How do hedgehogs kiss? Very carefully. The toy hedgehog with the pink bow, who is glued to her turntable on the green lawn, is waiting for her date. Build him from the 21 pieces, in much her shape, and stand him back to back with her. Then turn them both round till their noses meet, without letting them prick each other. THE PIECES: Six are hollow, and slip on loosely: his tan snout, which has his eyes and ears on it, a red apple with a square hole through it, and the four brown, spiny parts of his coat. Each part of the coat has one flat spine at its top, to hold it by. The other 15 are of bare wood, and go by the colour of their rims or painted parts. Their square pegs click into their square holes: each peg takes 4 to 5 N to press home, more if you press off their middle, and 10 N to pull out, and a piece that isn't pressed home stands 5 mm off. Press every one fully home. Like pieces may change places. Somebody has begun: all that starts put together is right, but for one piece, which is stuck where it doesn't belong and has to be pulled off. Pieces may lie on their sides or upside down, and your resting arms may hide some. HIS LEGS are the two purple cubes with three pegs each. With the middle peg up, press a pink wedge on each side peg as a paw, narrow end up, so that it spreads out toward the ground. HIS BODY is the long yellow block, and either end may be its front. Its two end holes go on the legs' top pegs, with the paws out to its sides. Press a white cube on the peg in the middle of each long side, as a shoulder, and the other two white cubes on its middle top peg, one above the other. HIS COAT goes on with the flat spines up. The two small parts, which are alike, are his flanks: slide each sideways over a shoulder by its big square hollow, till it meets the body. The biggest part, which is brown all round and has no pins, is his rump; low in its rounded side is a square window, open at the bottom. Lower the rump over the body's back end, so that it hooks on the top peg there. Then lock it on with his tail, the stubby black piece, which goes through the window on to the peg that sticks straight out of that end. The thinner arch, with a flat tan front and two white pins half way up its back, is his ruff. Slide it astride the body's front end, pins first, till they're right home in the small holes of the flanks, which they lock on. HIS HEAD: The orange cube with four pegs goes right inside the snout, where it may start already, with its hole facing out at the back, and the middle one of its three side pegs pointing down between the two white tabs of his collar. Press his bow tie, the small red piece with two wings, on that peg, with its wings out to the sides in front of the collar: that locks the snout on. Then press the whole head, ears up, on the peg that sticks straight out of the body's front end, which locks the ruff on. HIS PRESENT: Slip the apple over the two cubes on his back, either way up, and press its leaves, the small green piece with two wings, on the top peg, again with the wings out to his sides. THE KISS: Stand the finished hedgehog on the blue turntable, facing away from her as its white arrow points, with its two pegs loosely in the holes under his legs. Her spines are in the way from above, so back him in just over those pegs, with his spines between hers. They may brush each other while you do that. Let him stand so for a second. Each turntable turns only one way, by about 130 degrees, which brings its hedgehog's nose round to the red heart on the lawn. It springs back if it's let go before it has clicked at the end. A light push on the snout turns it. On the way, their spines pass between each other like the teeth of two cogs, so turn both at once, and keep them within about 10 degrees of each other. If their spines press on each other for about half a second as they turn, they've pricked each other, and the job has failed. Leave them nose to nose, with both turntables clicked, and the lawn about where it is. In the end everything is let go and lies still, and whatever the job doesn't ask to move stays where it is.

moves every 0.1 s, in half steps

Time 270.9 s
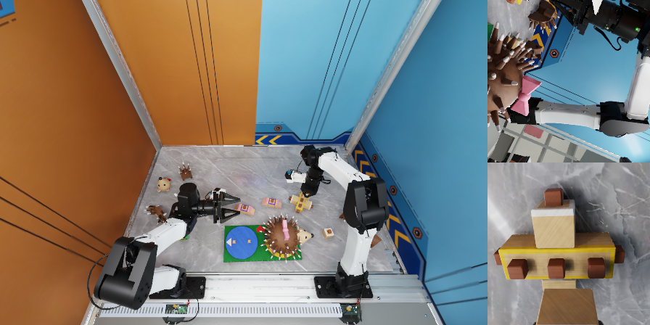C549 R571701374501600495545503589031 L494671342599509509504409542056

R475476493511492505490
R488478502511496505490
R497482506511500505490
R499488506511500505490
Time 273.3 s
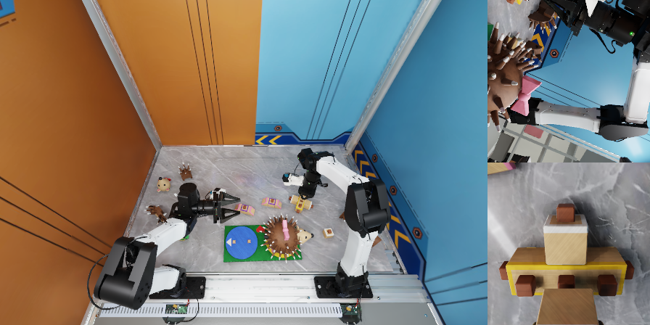C549 R568704373500600500542500591031 L494671342599509509504409542056

R498494502
R498494502
R498494502
R498494502
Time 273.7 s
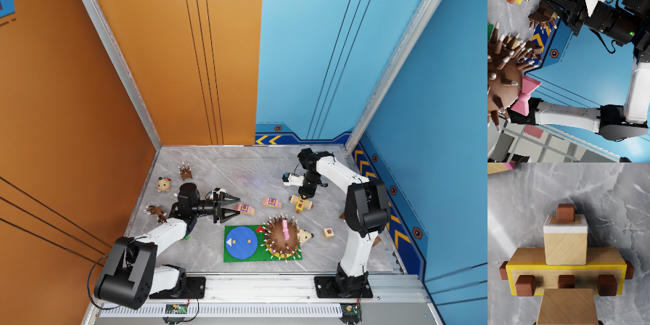C549 R568704373500600500542500591031 L494671342599509509504409542056

R498494502
R498494502
R498494502
R498494502
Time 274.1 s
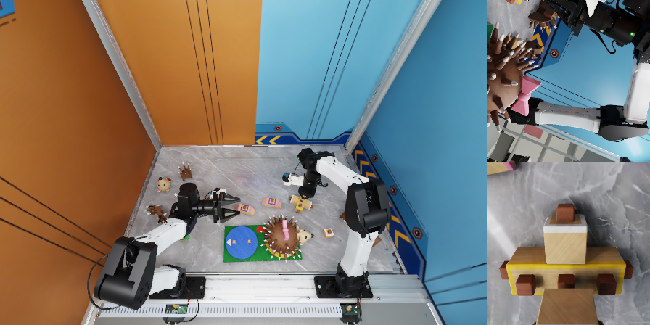C549 R568703373500600500542500591031 L494671342599509509504409542056

R498496502
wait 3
R498506500
R496512501
R496518501
R496518501
R498518500
